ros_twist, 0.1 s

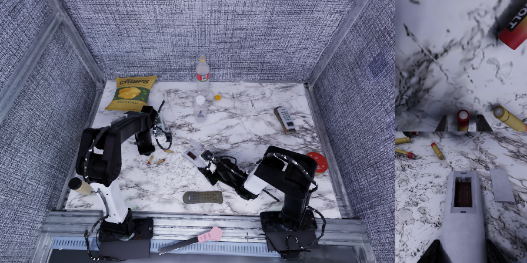R 244 -3 15, 59 63 -50, 73 -68 0, 44. L 326 255 18, -4 15 -99, -96 -29 0, 26. Camera -100 20 882, 51 0 -86, -5 -100 -3

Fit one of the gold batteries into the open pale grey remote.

right_twist: {linear: {x: 0.000, y: 0.000, z: 0.000}, angular: {x: 0.00, y: 0.00, z: 0.00}}
right_gripper: {position: 0.020}
left_twist: {linear: {x: 0.000, y: 0.000, z: 0.000}, angular: {x: 0.00, y: 0.00, z: 0.00}}
left_gripper: {position: 0.022}
